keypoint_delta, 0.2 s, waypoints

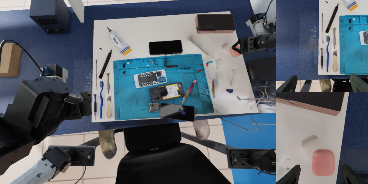R 503 555 354, -7 91 41, 98 -2 22, 73. L -209 406 68, -3 88 48, 100 -1 8, 91. Camera 608, -1 98 22, 100 1 0

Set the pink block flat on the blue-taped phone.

R505510501505502497496503494 L500500500504500501495500499
